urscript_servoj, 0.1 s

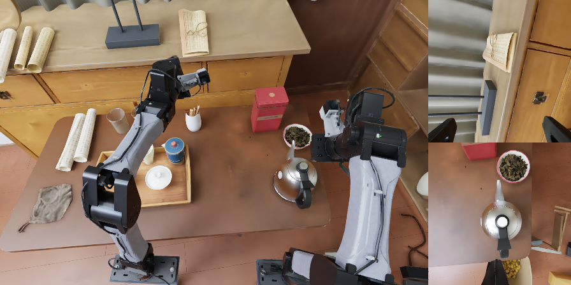R joints -13 76 99 -85 -6 -13, 272 -270 316, 47 1 -88, 3 -100 0, 0. L joints -11 102 92 -3 -6 74, 556 141 337, 97 -8 -24, -25 -21 -94, 88. Camera -86 -1 883, 55 3 -83, 3 -100 -1
servoj([-0.2213, 1.3237, 1.7299, -1.4843, -0.1034, -0.2222]) # right
rq_move(255) # right
servoj([-0.1922, 1.7763, 1.5983, -0.0578, -0.1112, 1.2970]) # left
rq_move(11) # left

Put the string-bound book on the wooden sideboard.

servoj([-0.2053, 1.7069, 1.5657, -0.1161, -0.0999, 1.2753]) # left
rq_move(10) # left
